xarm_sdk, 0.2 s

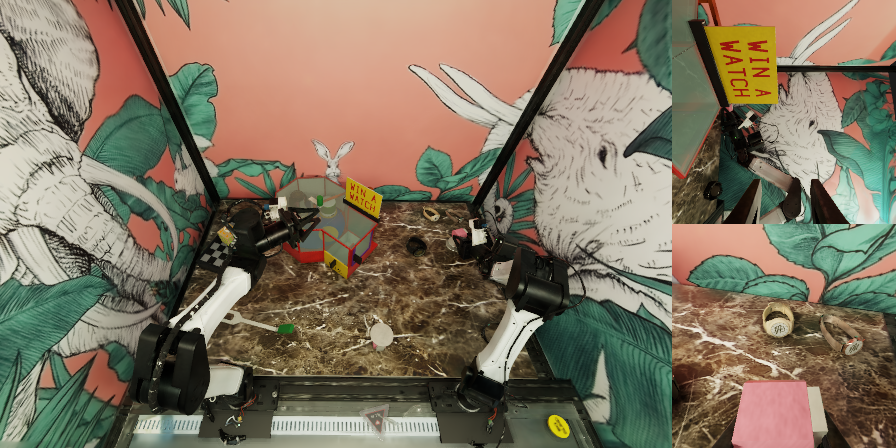R 504 -413 69, 91 27 -32, 28 -96 -1, 43. L 368 113 325, 55 -84 0, 0 0 100, 32. Camera -122 58 874, 65 0 -76, 1 -100 1
right.set_servo_cartesian([504.3, -413.2, 68.7, -177.6, -71.2, 13.8])
right.set_gripper_position(395)
left.set_servo_cartesian([368.0, 112.7, 324.8, 90.1, 0.2, 33.3])
left.set_gripper_position(296)

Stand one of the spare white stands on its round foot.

right.set_servo_cartesian([510.4, -415.1, 83.4, -180.2, -75.5, 15.6])
right.set_gripper_position(298)
left.set_servo_cartesian([368.0, 112.7, 324.7, 90.1, 0.2, 33.3])
left.set_gripper_position(306)
